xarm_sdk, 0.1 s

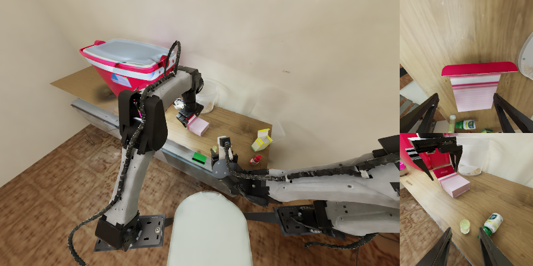R 263 -9 64, 90 16 -40, 18 -98 0, 46. L 446 105 63, 3 -3 -100, 75 -66 4, 93. Camera 38 92 511, 58 -5 -81, -5 -100 3
right.set_servo_cartesian([262.8, -8.8, 64.2, 179.8, -66.4, 10.5])
right.set_gripper_position(419)
left.set_servo_cartesian([446.1, 104.7, 63.4, 177.6, 0.0, 48.8])
left.set_gripper_position(850)

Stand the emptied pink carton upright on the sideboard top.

right.set_gripper_position(413)
left.set_servo_cartesian([445.8, 91.4, 62.7, 176.8, 0.8, 50.2])
